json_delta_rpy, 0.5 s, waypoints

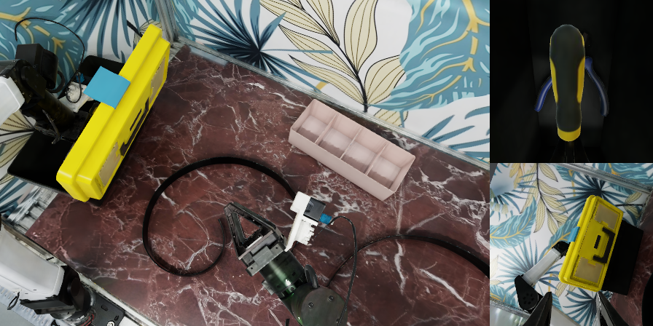R 278 65 267, 36 92 18, 34 4 -94, 41. L 302 497 106, 12 3 -99, 21 -98 -1, 4. Camera 166 -20 748, 36 21 -91, 48 -88 -1

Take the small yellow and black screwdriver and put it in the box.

{"right": {"position": {"x": -0.1, "y": 0.0, "z": -0.2}, "rotation": {"roll": -0.1, "pitch": 0.1, "yaw": -0.2}, "grip": 0.45}, "left": {"position": {"x": -10.2, "y": -3.9, "z": -81.1}, "rotation": {"roll": -1.6, "pitch": 2.6, "yaw": -1.6}, "grip": 0.00}}
